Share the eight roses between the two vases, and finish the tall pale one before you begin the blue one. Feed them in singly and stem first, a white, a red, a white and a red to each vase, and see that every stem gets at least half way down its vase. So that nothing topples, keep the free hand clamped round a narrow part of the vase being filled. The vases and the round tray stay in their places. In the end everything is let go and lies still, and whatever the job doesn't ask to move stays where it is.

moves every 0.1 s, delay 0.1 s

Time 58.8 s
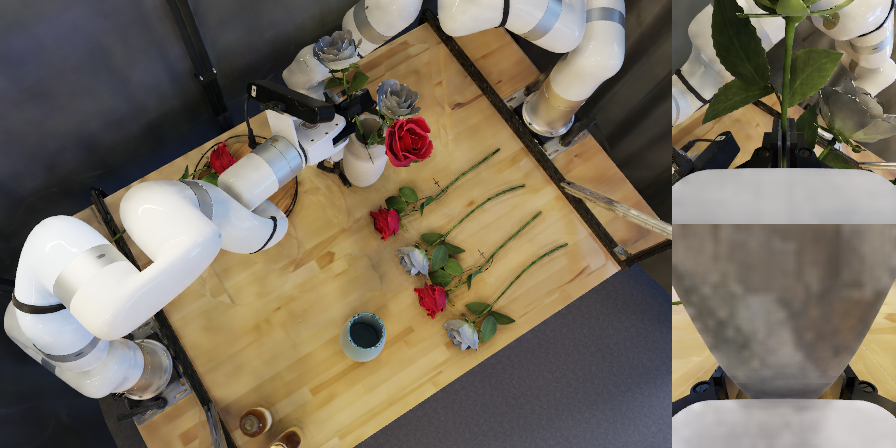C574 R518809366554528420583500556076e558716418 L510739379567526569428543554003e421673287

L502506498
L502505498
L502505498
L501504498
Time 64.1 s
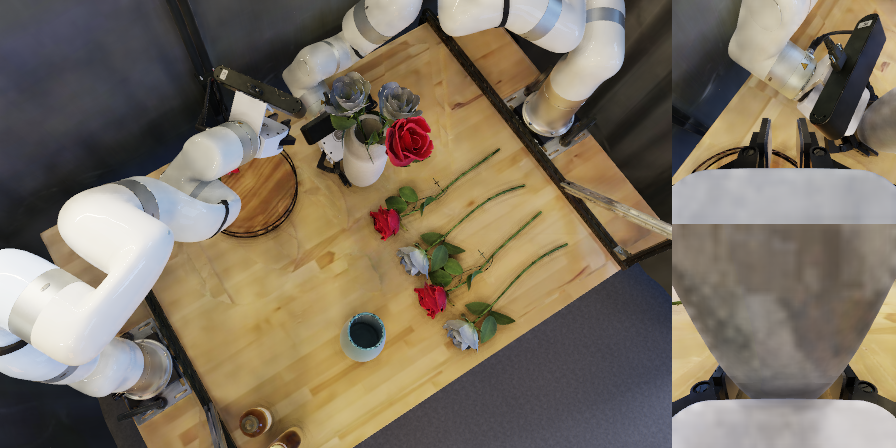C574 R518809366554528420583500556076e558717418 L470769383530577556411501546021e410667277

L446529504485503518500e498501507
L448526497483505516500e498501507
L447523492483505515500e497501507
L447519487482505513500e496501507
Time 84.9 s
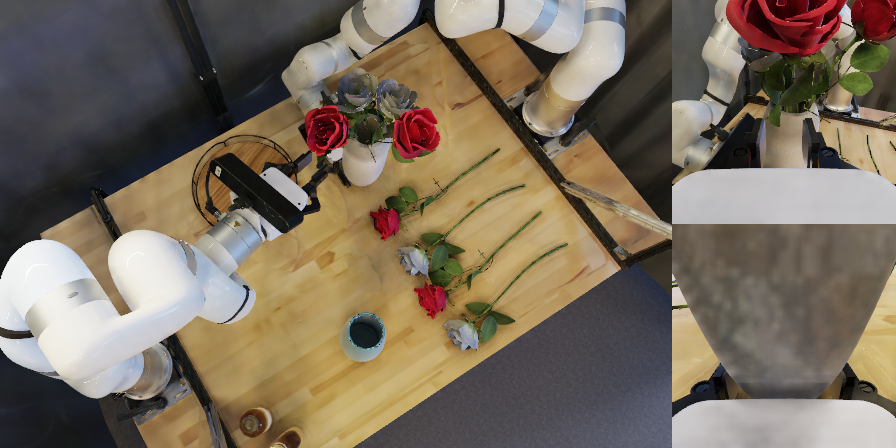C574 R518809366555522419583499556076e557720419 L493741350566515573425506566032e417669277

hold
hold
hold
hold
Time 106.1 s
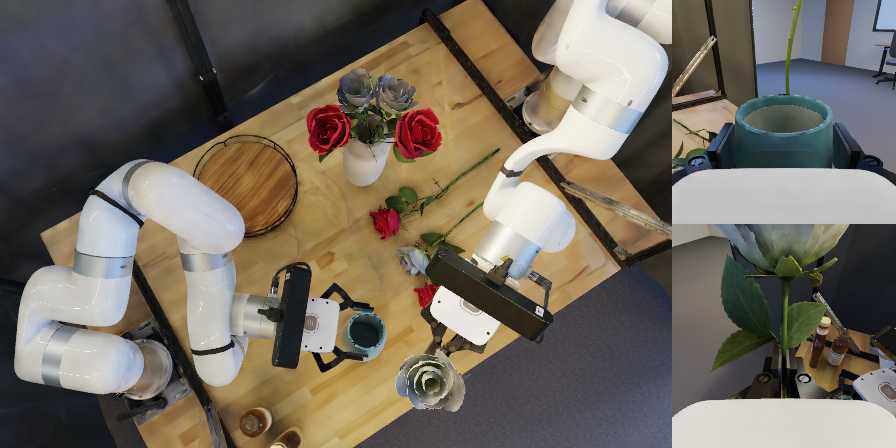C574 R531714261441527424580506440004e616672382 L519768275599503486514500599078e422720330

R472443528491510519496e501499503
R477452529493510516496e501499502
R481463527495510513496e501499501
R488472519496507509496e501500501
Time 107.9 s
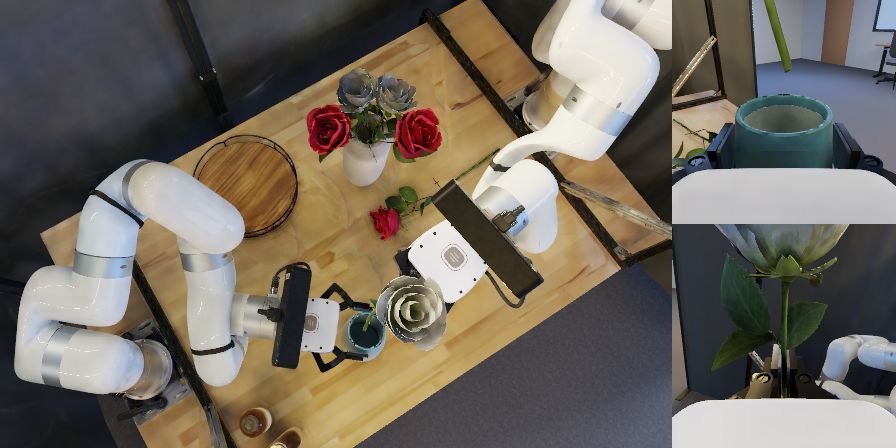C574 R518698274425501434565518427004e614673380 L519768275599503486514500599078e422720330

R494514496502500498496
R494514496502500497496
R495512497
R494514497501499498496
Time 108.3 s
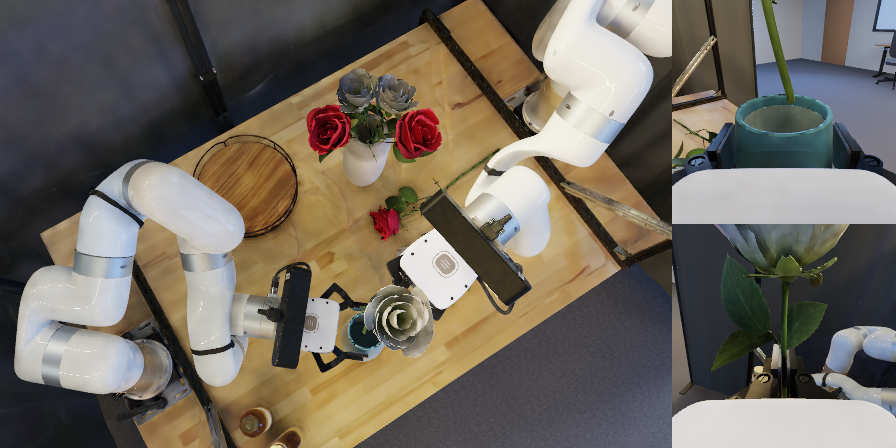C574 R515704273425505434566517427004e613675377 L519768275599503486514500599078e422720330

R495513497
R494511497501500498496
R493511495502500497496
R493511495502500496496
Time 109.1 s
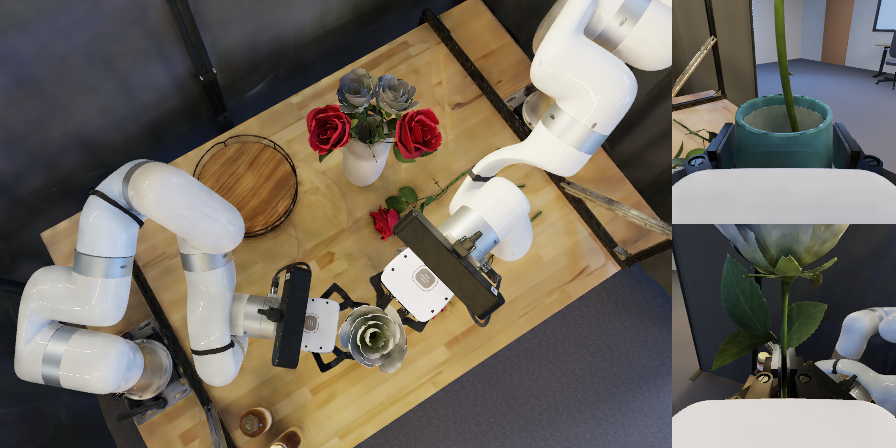C574 R510714269427515433569514429004e610677374 L519768275599503486514500599078e422720330

R493510495502500497496
R494510496501500497496
R495512497501500497496
R496514496502499497496
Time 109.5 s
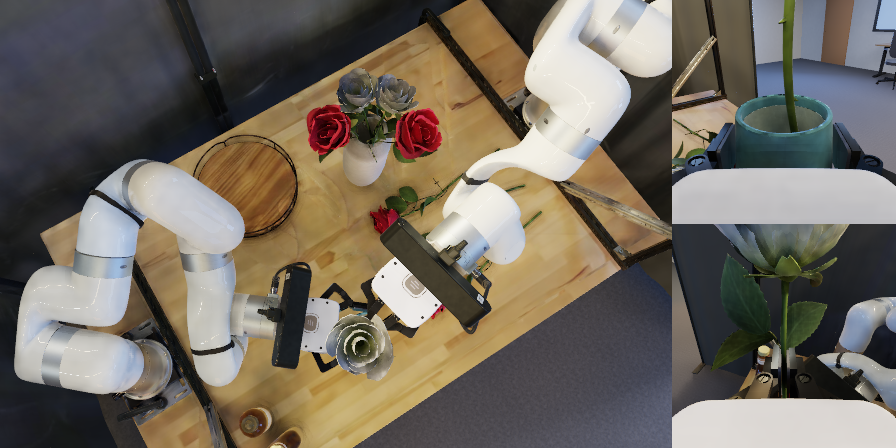C574 R507718267428520433569512429004e608679372 L519768275599503486514500599078e422720330

R496514496502499497496
R495513498501500497496
R495514497501500496496
R495514496502499496496
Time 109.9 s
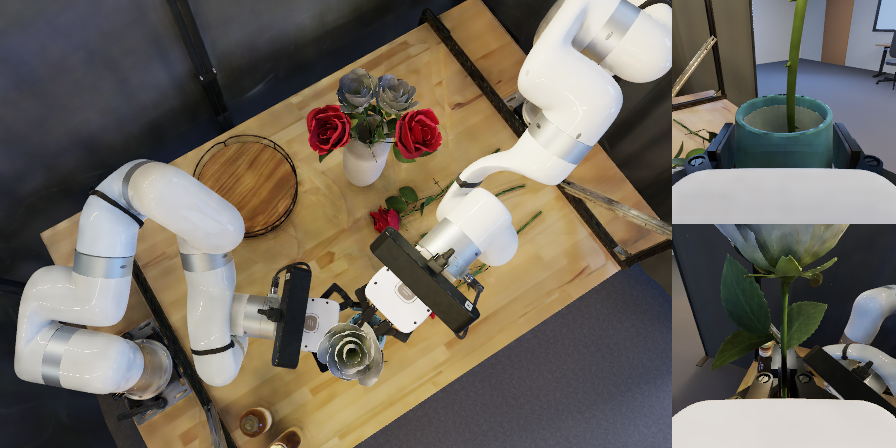C574 R506724266430525433571510430004e606680371 L519768275599503486514500599078e422720330

R496512497502499498496
R498512499501500498496
R499514499501500497496
R499515500501500497496
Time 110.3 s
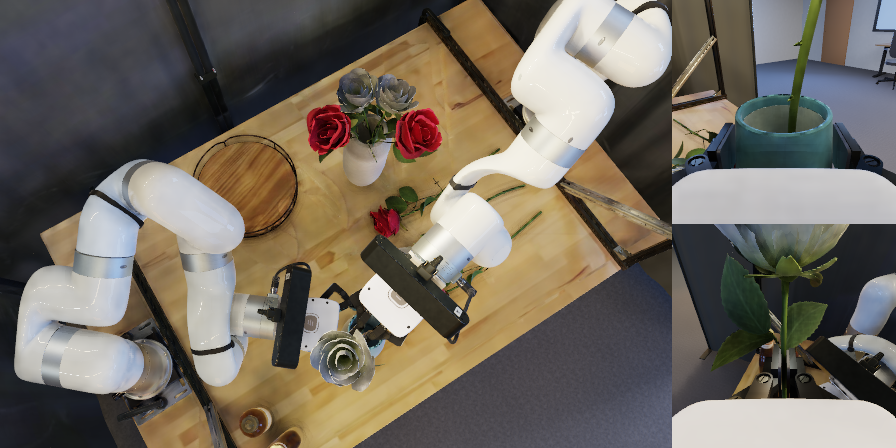C574 R505729265432529433572508431004e604681370 L519768275599503486514500599078e422720330

R498515500501500498496
R499516500502499498496
R499516500502499497496
R498515501501500497496
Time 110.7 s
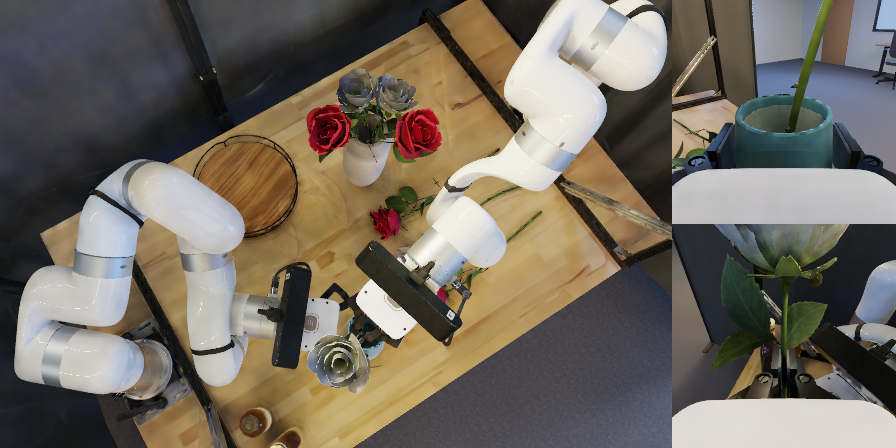C574 R504735265433533433572507431004e603683369 L519768275599503486514500599078e422720330

R499513500
R500514501501500498496
R501515502
R501515503501499499496
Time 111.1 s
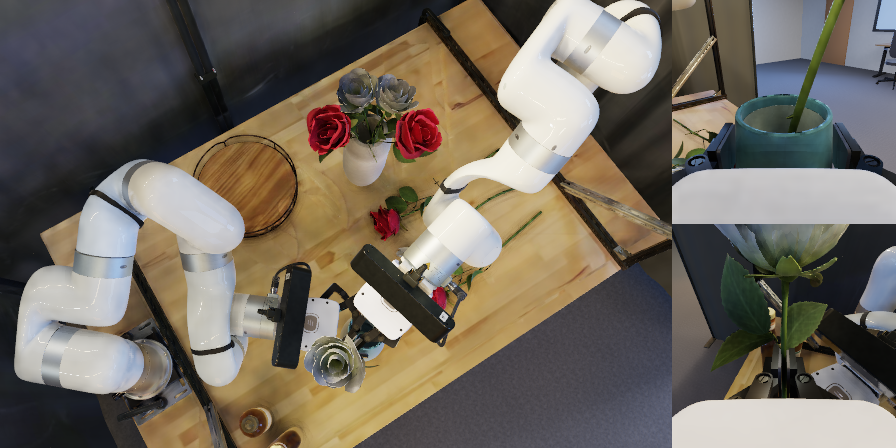C574 R504741266434535433572506431004e601684369 L519768275599503486514500599078e422720330

R501516503501499498496
R500515503
R501513502
R501512502501500499496
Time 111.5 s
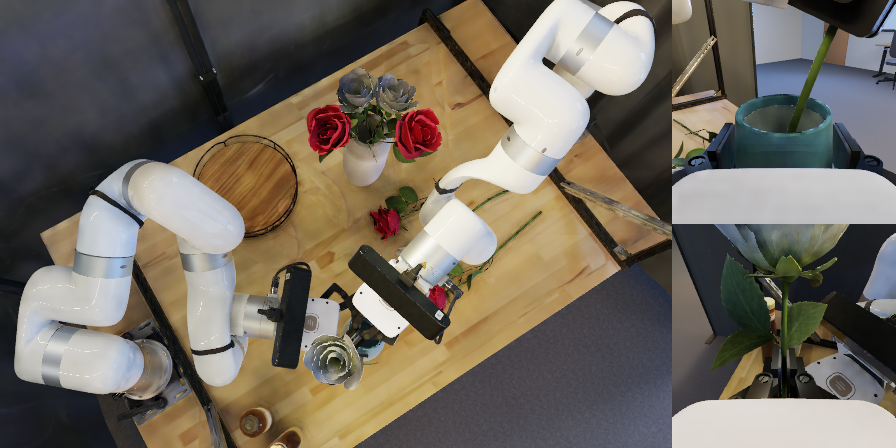C574 R504746267435536433573505432004e599685369 L519768275599503486514500599078e422720330

R501511502
R500509501500500499496
R500509501
R500507502
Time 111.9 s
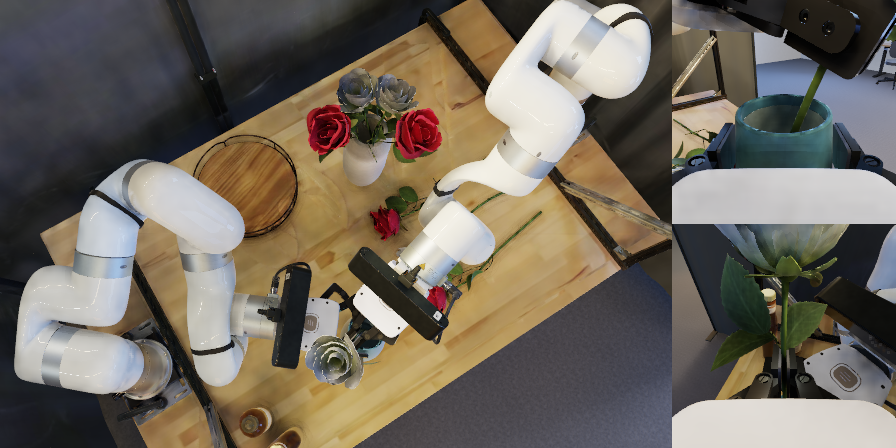C574 R504750267435537433573505432004e598686368 L519768275599503486514500599078e422720330

R501506502
R501506502501500499496
R501506502
R500505502
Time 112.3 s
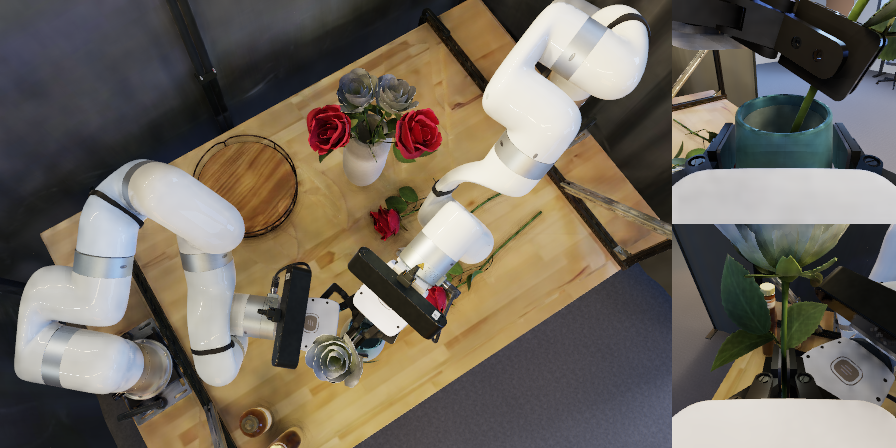C574 R505752268436538434573504432004e597686368 L519768275599503486514500599078e422720330

R500505501
R500505501
R501504501
R501503502
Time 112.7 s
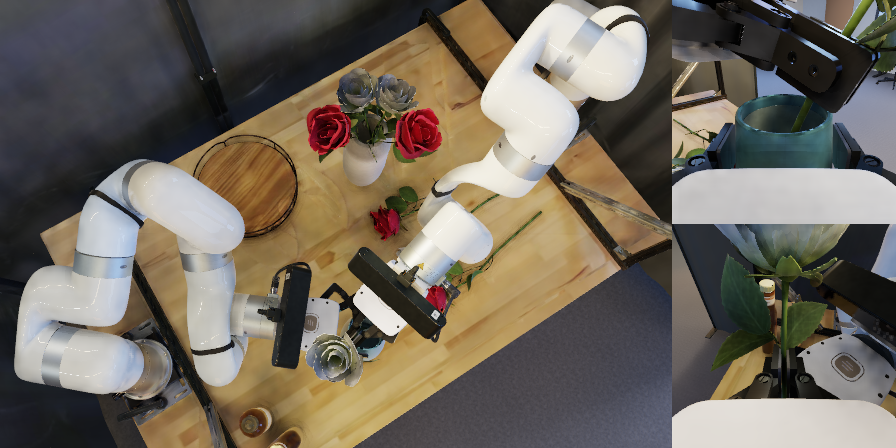C574 R505754268436538434573505432004e597687367 L519768275599503486514500599078e422720330

R500504501
R500504501
R500504501
R500503501
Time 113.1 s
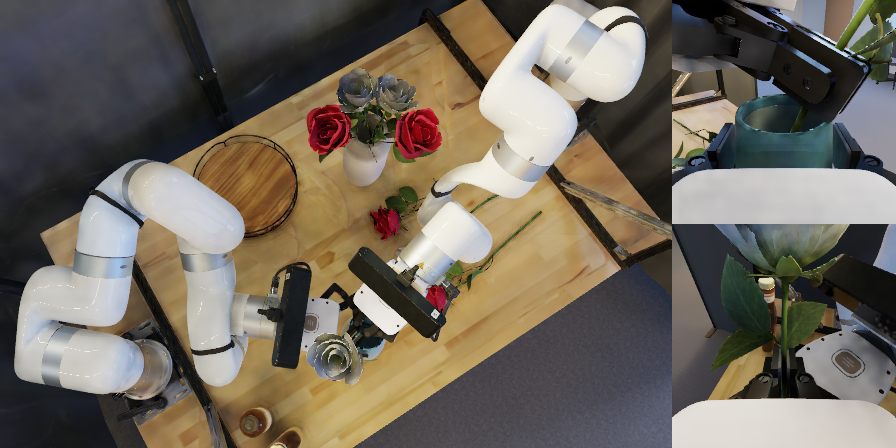C574 R505755269436538434573505432004e597687367 L519768275599503486514500599078e422720330

R500503501
R501503501
R501504501
R500504501
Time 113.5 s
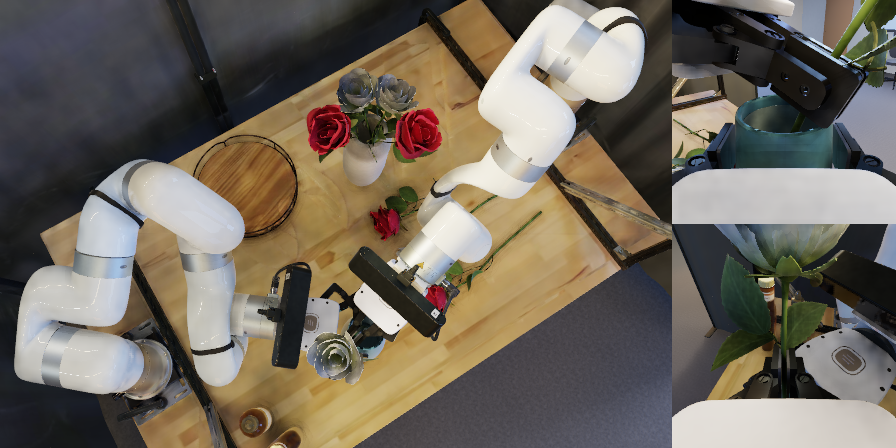C574 R505756269436538434573505432004e596687367 L519768275599503486514500599078e422720330

R500503501
hold
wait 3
R500500500500500499518
R500500500500500499518
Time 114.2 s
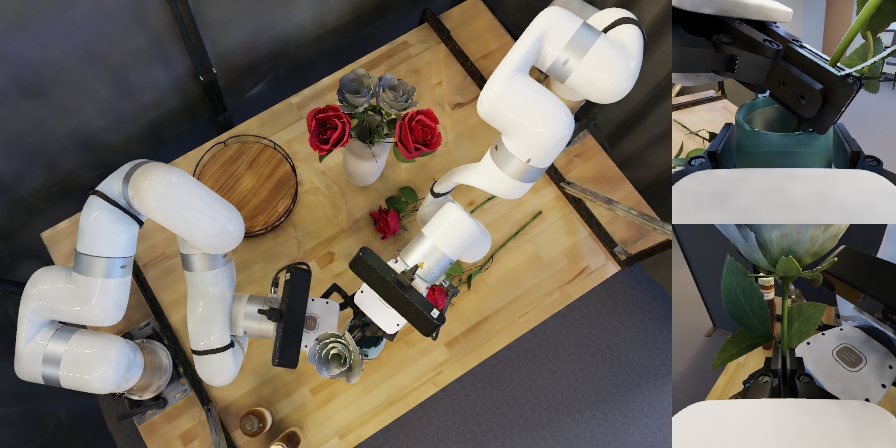C574 R505757269436539434573504432006e596688367 L519768275599503486514500599078e422720330

R500499500500500500515
R500500500500500500505
hold
hold
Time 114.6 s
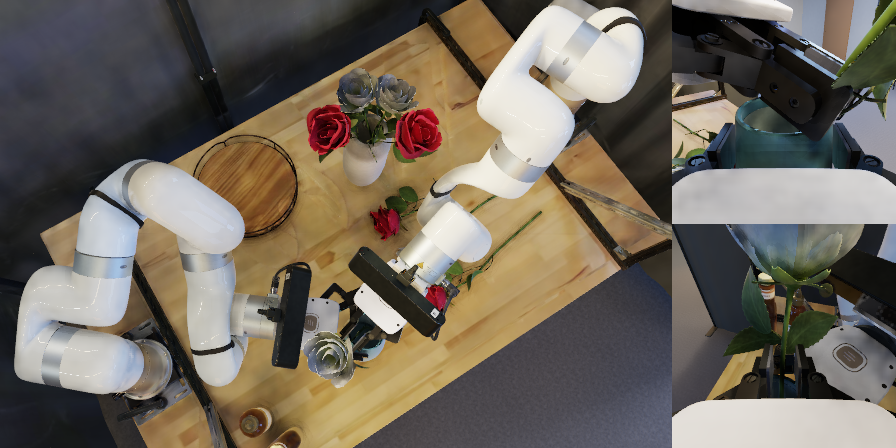C574 R505757269436539434573504432021e597687367 L519768275599503486514500599078e422720330

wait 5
R503498503502500500500e505496502
R511494511507500499500e520484507
R521488523512501496500e536473517
R528485536512502493500e543467529
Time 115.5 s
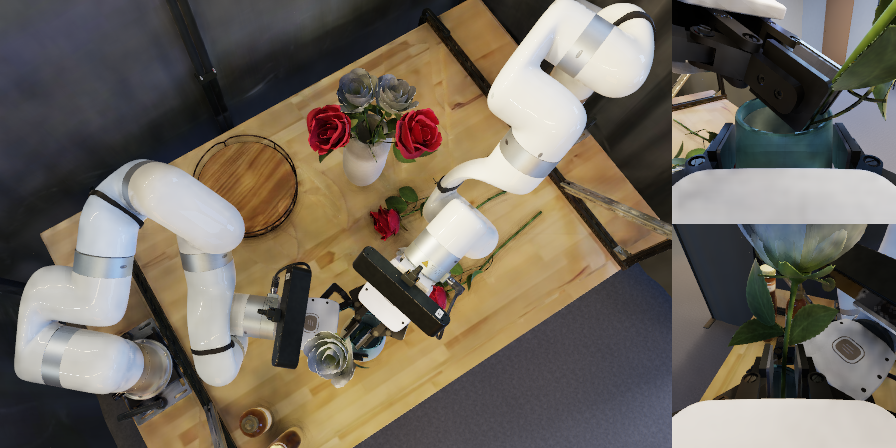C574 R510757274438549439573509433021e603682371 L519768275599503486514500599078e422720330

R531483540508501490500e539468538
R529492538505500488500e529475538
R518496528502501491500e516485528
R505497514501501497500e507494512
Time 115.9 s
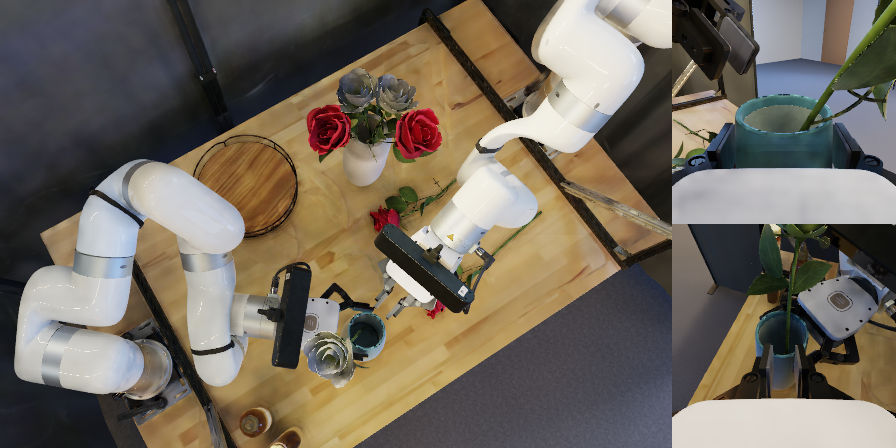C574 R522754287446562444574504433021e615673382 L519768275599503486514500599078e422720330

R500499504
R499500502
R500500501
hold
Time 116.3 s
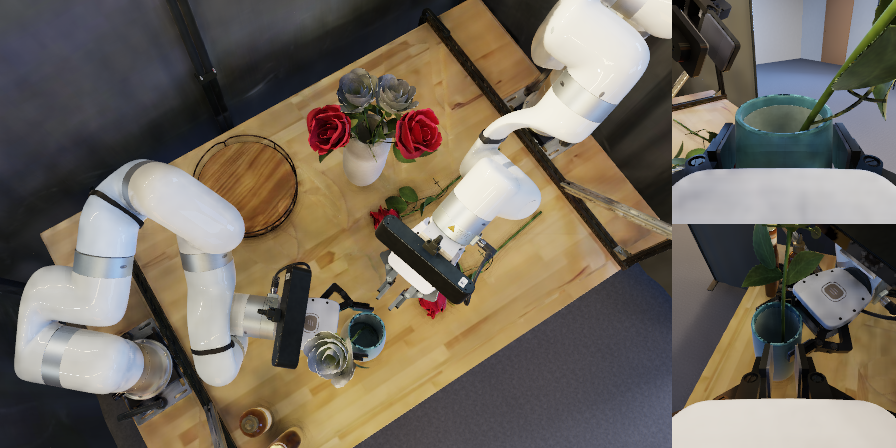C574 R523754288446563444574504433021e616671384 L519768275599503486514500599078e422720330

hold
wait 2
R501507506502500497500e499499503
R507528523506500491500e497497510
R516551547512501484500e496495519
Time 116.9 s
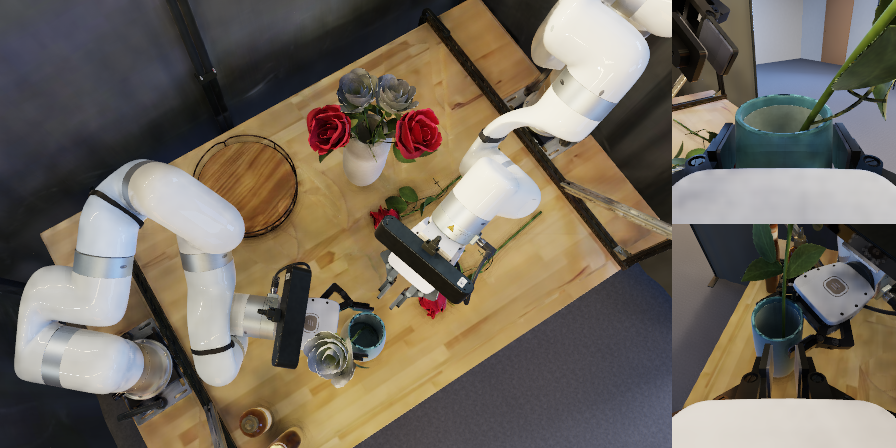C574 R523756290449566446574503433021e616671386 L519768275599503486514500599078e422720330

R531569568518501477500e498493526
R544573586521502474500e501493530
R554568597523504474500e506493532
R562557598524503477500e511494529
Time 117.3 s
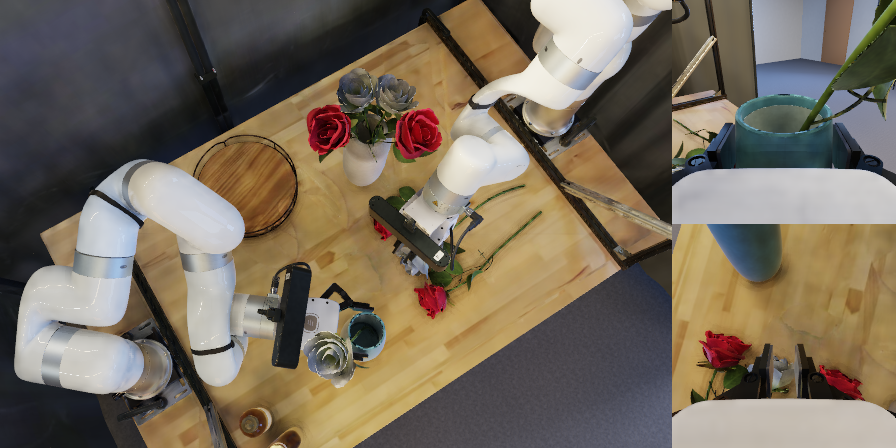C574 R541788326479594474572497430021e616668397 L519768275599503486514500599078e422720330

R558543592522503481500e514495525
R549530575518503485500e513497518
R531516545511502491500e510498509
R513505516504501497500e505499503
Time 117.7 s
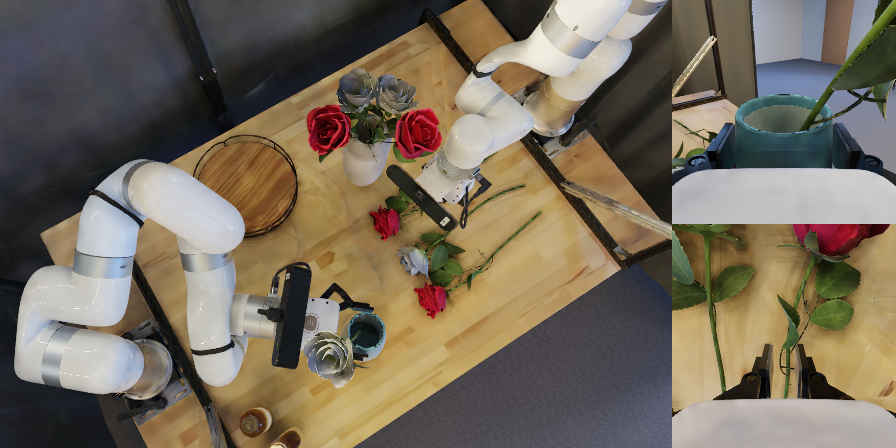C574 R560802357500600500568500426021e620667405 L519768275599503486514500599078e422720330

R503500501
hold
hold
hold
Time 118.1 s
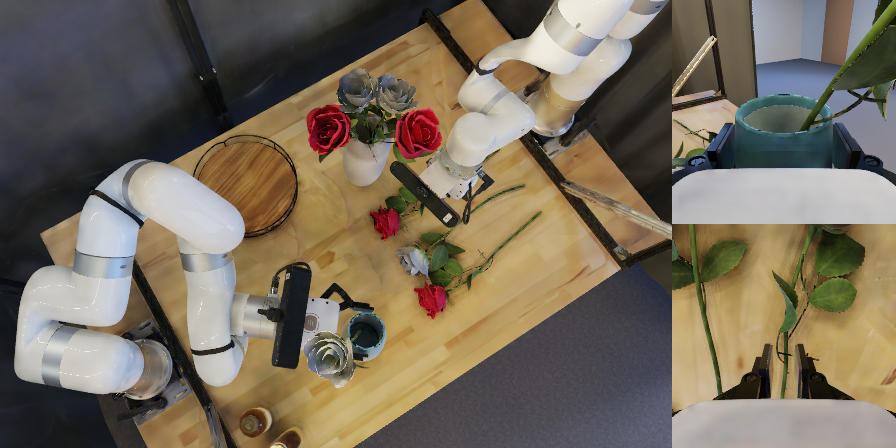C574 R561802357500600500568500426021e620667405 L519768275599503486514500599078e422720330

R500505500500499500507
R500509500500499500507
R501511501500500499505
R501510501
R501508501
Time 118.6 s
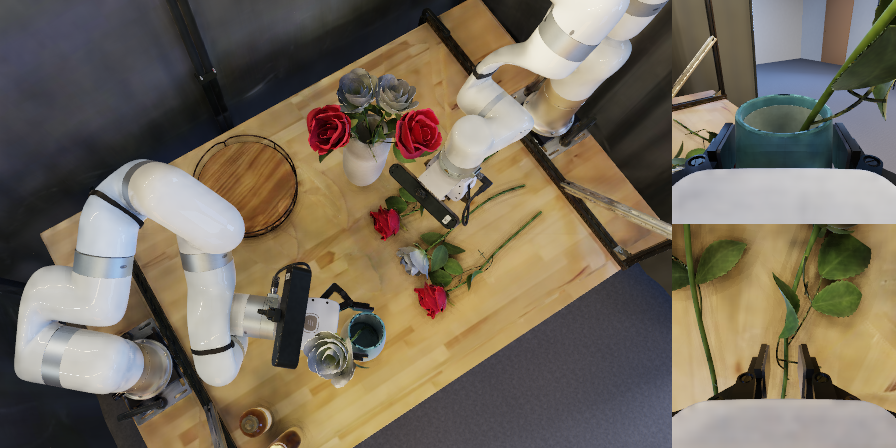C574 R560805357500600500568500427027e618667403 L519768275599503486514500599078e422720330

R501507501
R501506501
R501506501
R500506501
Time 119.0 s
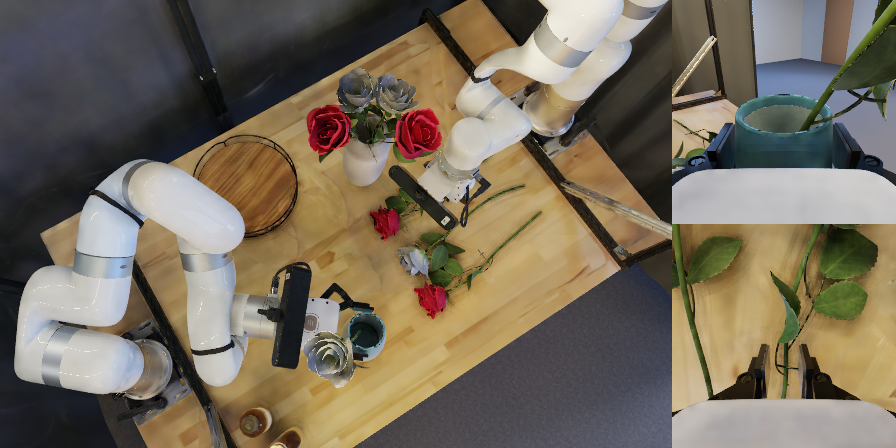C574 R560807357500600500568499427027e616668401 L519768275599503486514500599078e422720330

R500506501
R501505500
R501504500
R500504500
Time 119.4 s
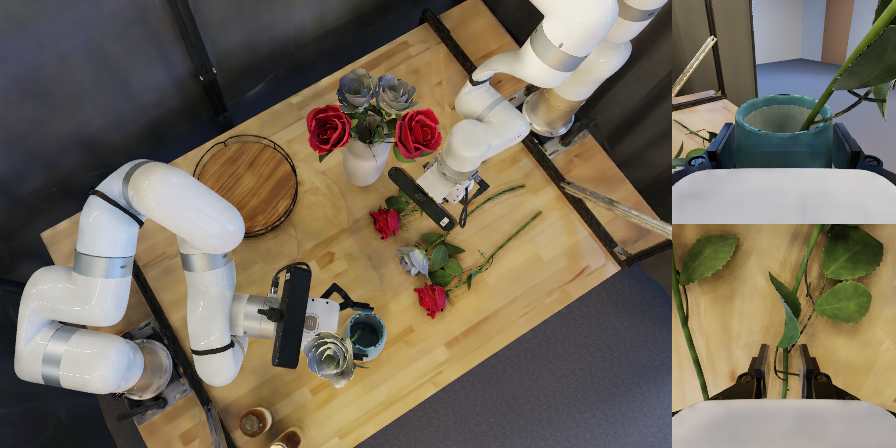C574 R560809357500600500568499427027e614668399 L519768275599503486514500599078e422720330

R500504500
R501504500
R501503500
R500503500
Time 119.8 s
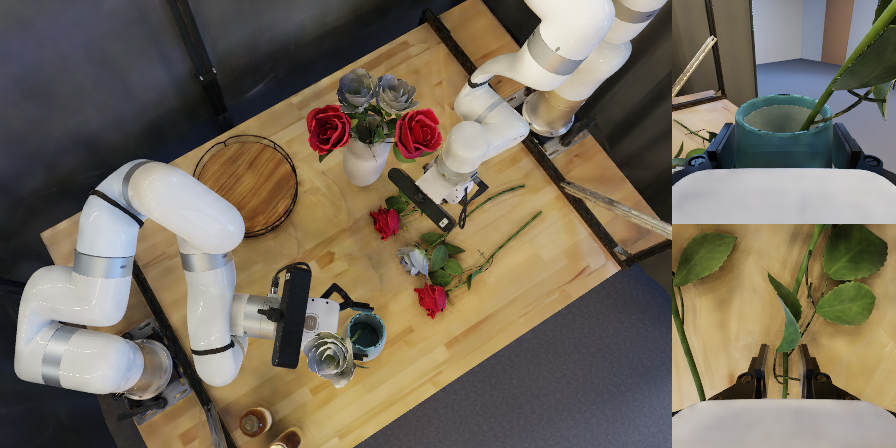C574 R560811357500600500568499427027e613669398 L519768275599503486514500599078e422720330

R500504500
R500504500
R501503500
R501503500
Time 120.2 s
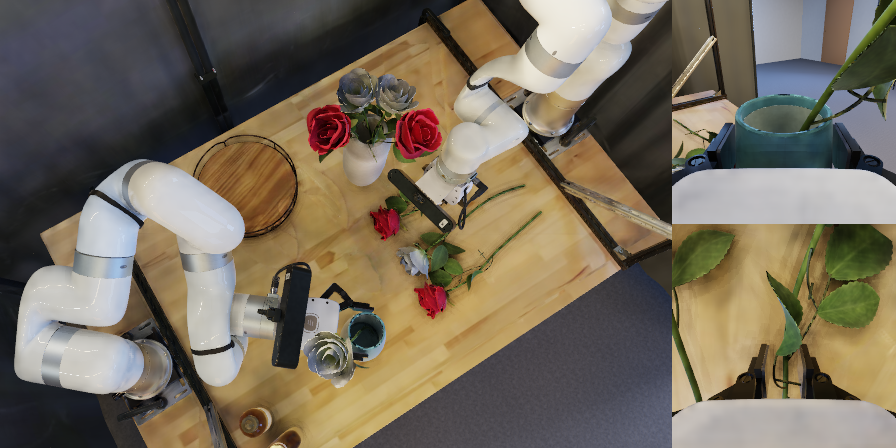C574 R560812358501600500568499427027e612669397 L519768275599503486514500599078e422720330

R500504500
R501503501
hold
hold
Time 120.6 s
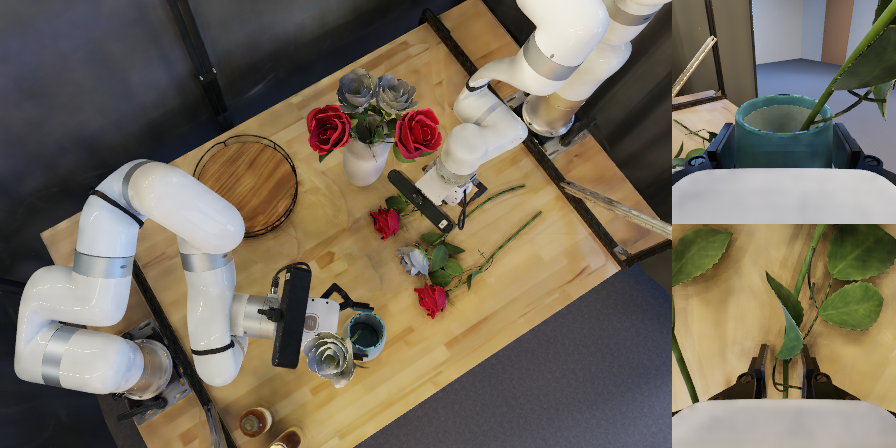C574 R561813358501600500568499427027e612669396 L519768275599503486514500599078e422720330

hold
hold
R500500500500500500473
R500500500500500500473
R500500500500500500482
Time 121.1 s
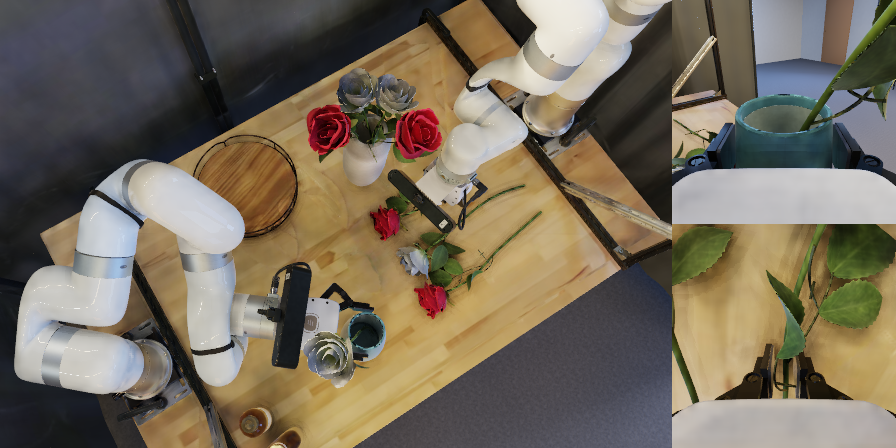C574 R561813358501600500568499427018e612669397 L519768275599503486514500599078e422720330

R500500500500500500482
R500500500500500500482
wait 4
R500494500
R500488500
R499485499
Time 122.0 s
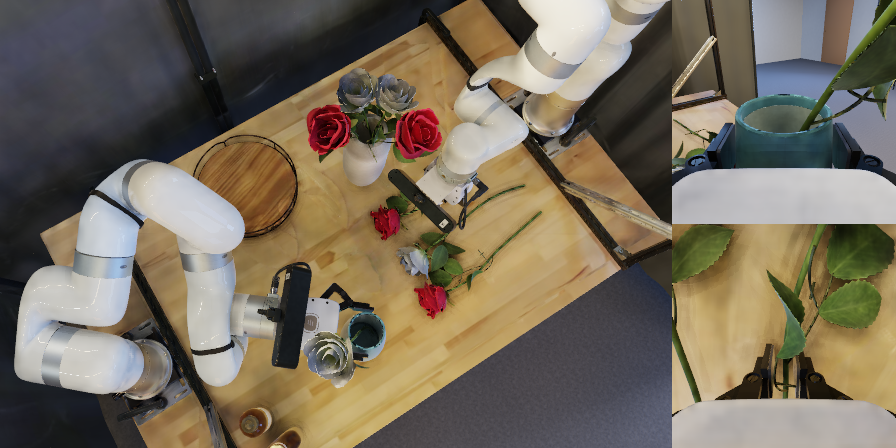C574 R561811358501600500568499427018e613669398 L519768275599503486514500599078e422720330

R498484499
R498489499
R498489498
R499487499
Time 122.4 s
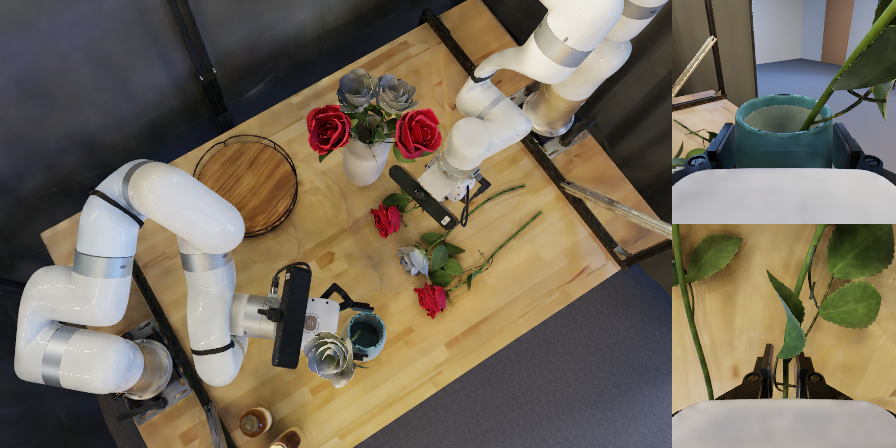C574 R561806358501600500568499427018e618667402 L519768275599503486514500599078e422720330

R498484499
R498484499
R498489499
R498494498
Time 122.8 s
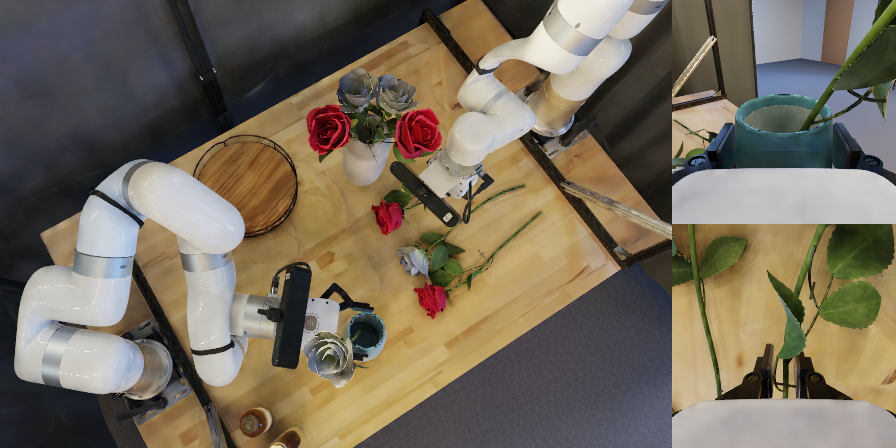C574 R561801358501600500568499427018e621667405 L519768275599503486514500599078e422720330

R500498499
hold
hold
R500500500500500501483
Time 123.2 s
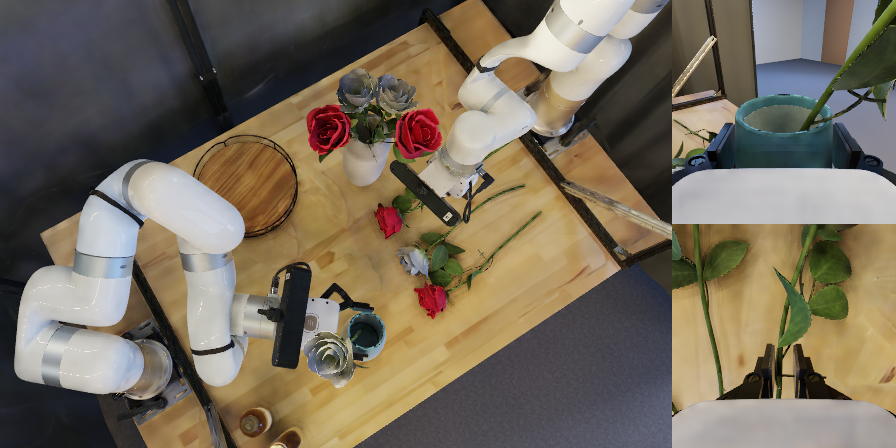C574 R561800358501600500568499427017e621667406 L519768275599503486514500599078e422720330

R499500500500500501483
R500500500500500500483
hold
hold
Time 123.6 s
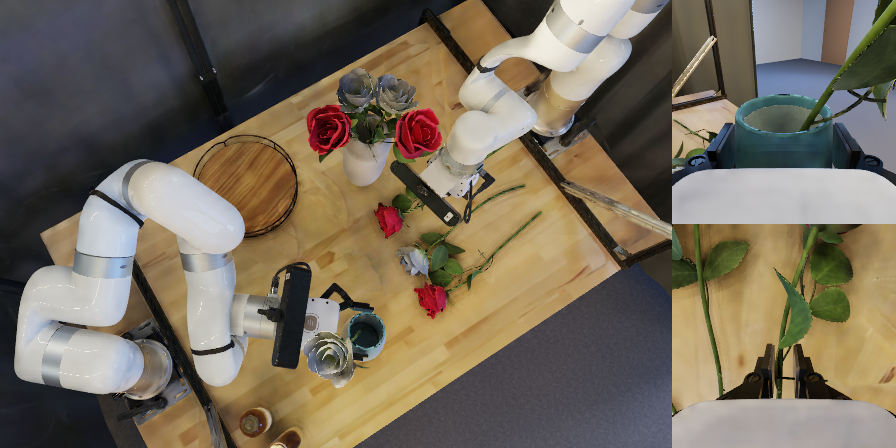C574 R561800358500600500568500427017e621667406 L519768275599503486514500599078e422720330

hold
R500505500
R500509500
R501512501
R502512502
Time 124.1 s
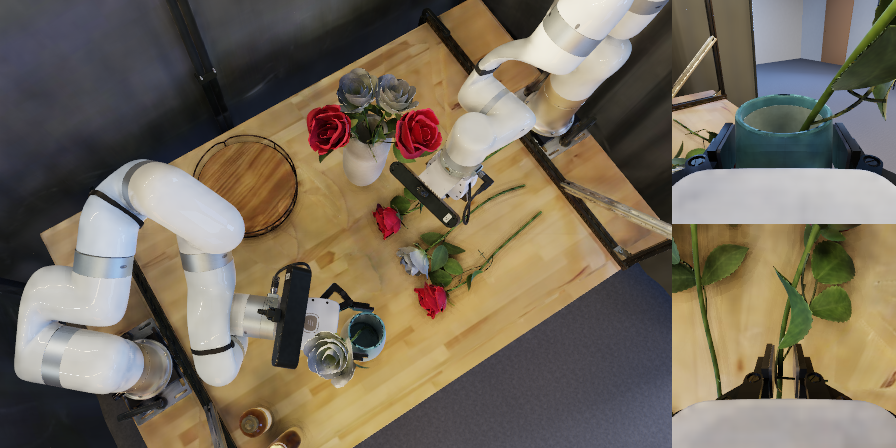C574 R560803357499600499568500427017e620667404 L519768275599503486514500599078e422720330

R502510502
R502509502
R501507501
R501507501
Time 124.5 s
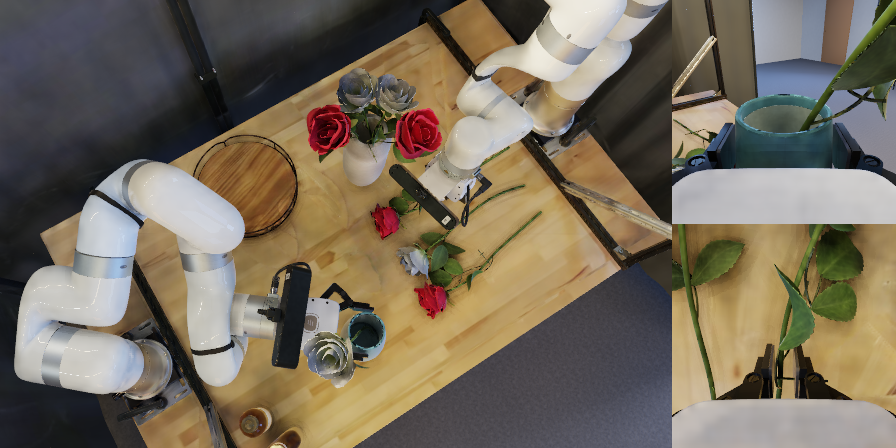C574 R560806357500600500568500427017e617668402 L519768275599503486514500599078e422720330

R501506501
R501506501
R501506501
R501505501
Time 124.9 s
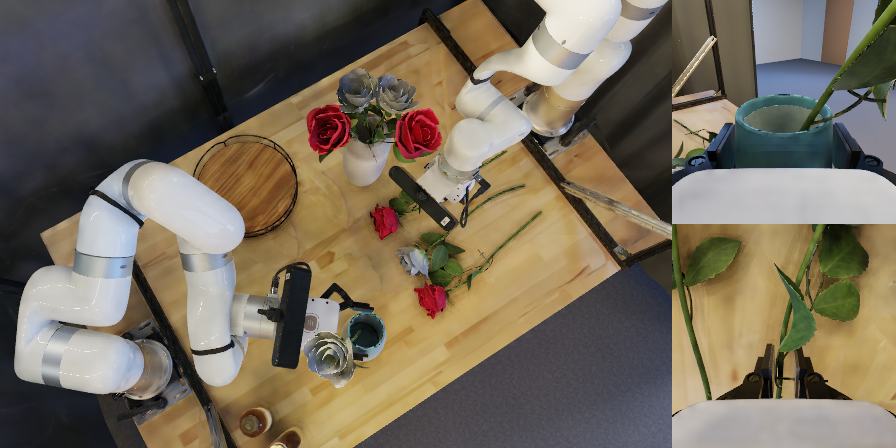C574 R560808357500600500568500427017e615668400 L519768275599503486514500599078e422720330

R501505501
R501504500
R501504501
R501504501
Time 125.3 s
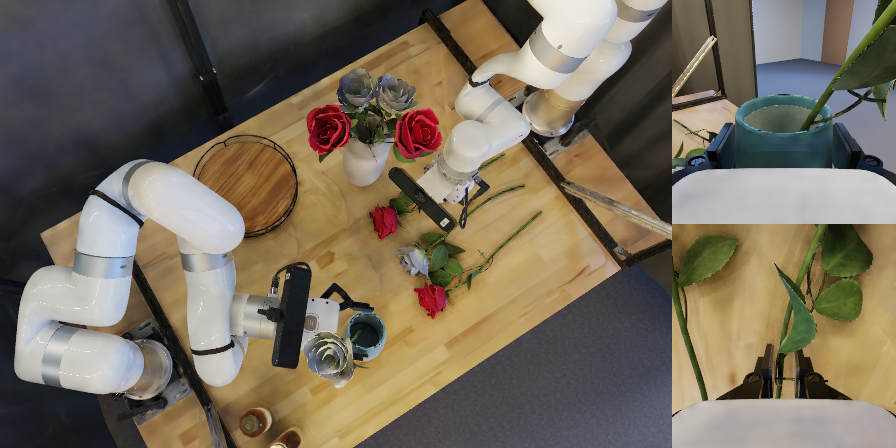C574 R560810357500600500568500427017e614668399 L519768275599503486514500599078e422720330

R501504501
R501504501
R501504500
R501504500
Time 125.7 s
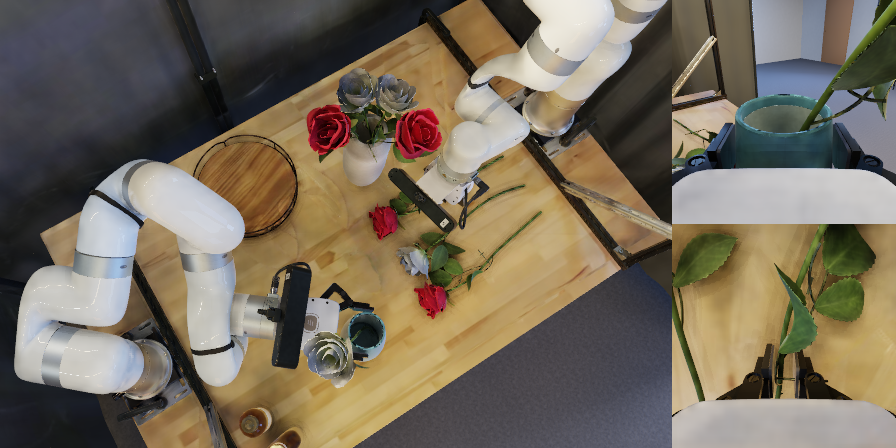C574 R560811357499600499568500427017e613669398 L519768275599503486514500599078e422720330

R501505501
R502505502
R502505502
R503505503
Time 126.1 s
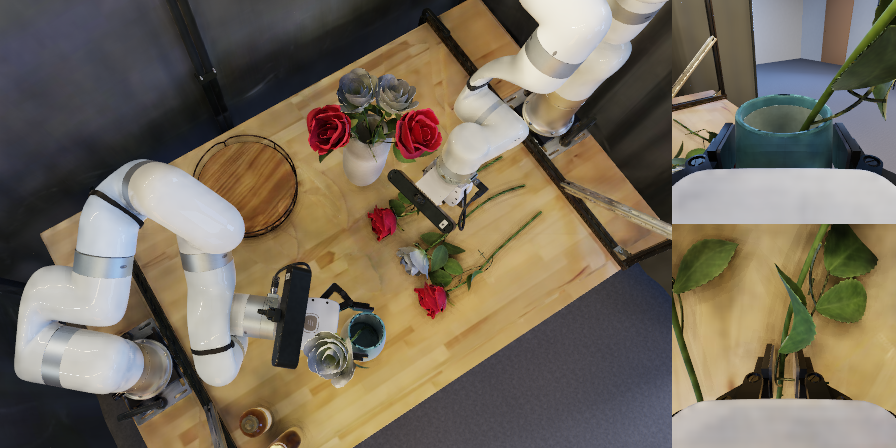C574 R560812356499600499568500427017e612669397 L519768275599503486514500599078e422720330

R503504503
R503504503
R503503503
R503503504
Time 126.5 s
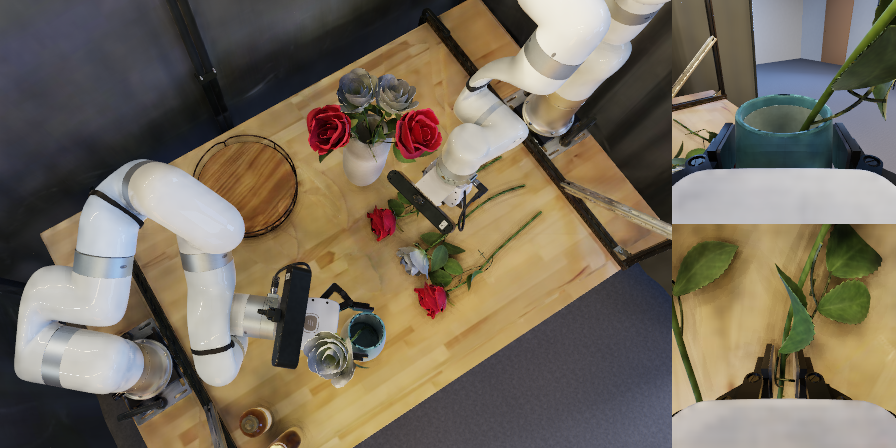C574 R559812356499600499568500427017e612669397 L519768275599503486514500599078e422720330

R503503504
R503503504
R503503504
R503503504
R503503504
R503503504
R503503504
R503503504
R503503504
R503503504501500499514
R503503504501500499511
R503503503501501499509
hold
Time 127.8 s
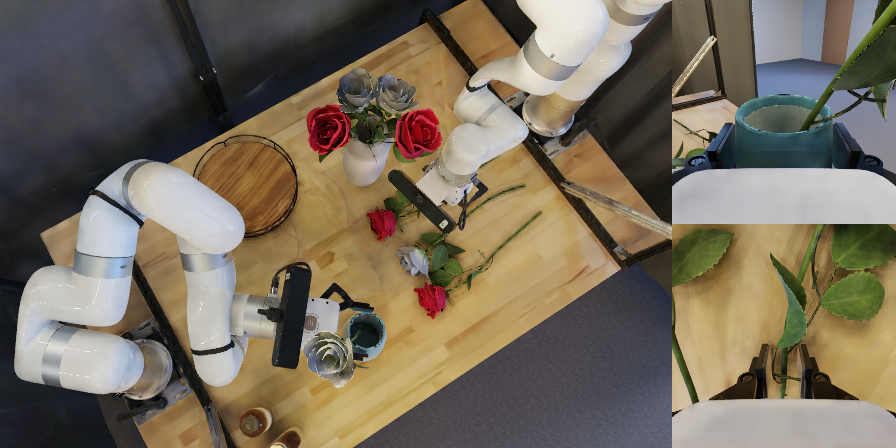C574 R560813358500600500568500427026e612669397 L519768275599503486514500599078e422720330

hold
hold
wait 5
R500499501504500503500
R499499501507500506500
